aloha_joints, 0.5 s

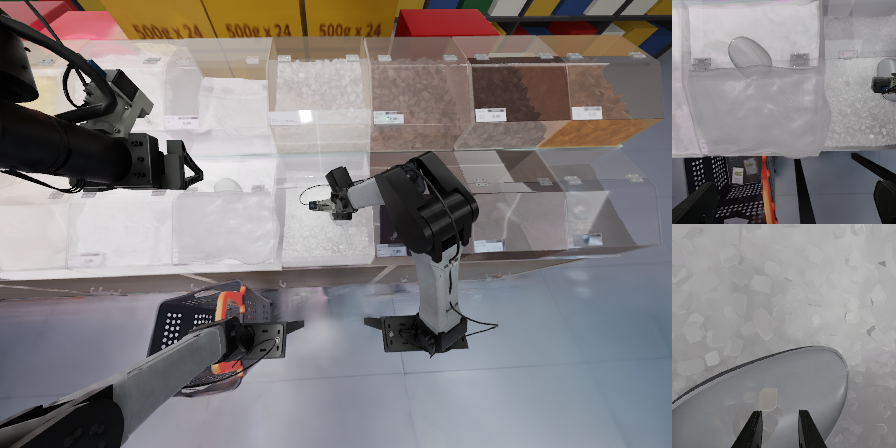R joints 27 129 71 -7 4 -65, 422 -31 -65, 40 13 -91, 91 -1 41, 24. L joints 12 77 98 -83 6 11, 277 270 315, 48 -1 -88, -1 -100 0, 92. Camera 52 -1 570, 43 -3 -90, -4 -100 1
[0.216, 1.341, 1.706, -1.451, 0.112, 0.195, 1.00, 0.468, 2.254, 1.231, -0.114, 0.069, -1.139, 0.26]

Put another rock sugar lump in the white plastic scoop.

[0.216, 1.341, 1.706, -1.451, 0.112, 0.195, 1.00, 0.463, 2.162, 1.183, -0.122, 0.047, -1.139, 0.26]
